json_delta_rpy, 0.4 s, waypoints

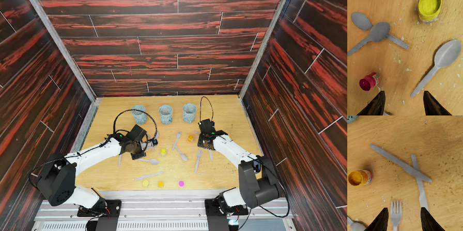R 311 -243 79, 40 -8 -91, -26 -96 -4, 45. L 272 125 74, 31 -12 -94, -91 -31 -26, 52. Camera -114 -63 881, 62 1 -78, -1 -100 -1

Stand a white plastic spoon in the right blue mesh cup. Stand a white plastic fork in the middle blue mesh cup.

{"right": {"position": {"x": -23.2, "y": 21.8, "z": -10.9}, "rotation": {"roll": 2.6, "pitch": 14.1, "yaw": -1.5}}, "left": {"position": {"x": -24.2, "y": -38.0, "z": -5.8}, "rotation": {"roll": 5.3, "pitch": 10.4, "yaw": -14.2}}}
